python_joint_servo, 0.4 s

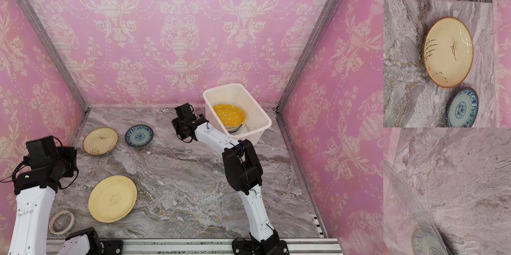R joints 32 129 107 -23 1 87, 512 19 110, 59 37 -72, -58 -42 -70, 5. L joints 17 54 54 -43 0 -73, 277 393 229, 69 22 -68, 71 -8 70, 29. Camera -109 -46 883, 62 0 -78, 0 -100 0
right.servo_j([0.563, 2.251, 1.859, -0.397, 0.014, 1.526])
right.gripper.move(0.005)
left.servo_j([0.304, 0.950, 0.949, -0.747, 0.007, -1.275])
left.gripper.move(0.029)

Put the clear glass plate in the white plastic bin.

right.servo_j([0.557, 2.199, 1.864, -0.415, 0.027, 1.540])
right.gripper.move(0.000)
